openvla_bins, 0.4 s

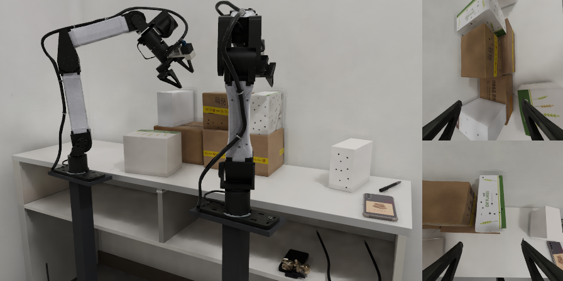R 148 -186 1155, 34 56 75, 89 7 -45, 91. L -93 -224 1261, 64 70 33, -42 67 -61, 91. Camera 370, 0 -98 -20

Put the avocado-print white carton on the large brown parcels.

128 128 128 127 128 128 255 128 128 128 128 128 128 255
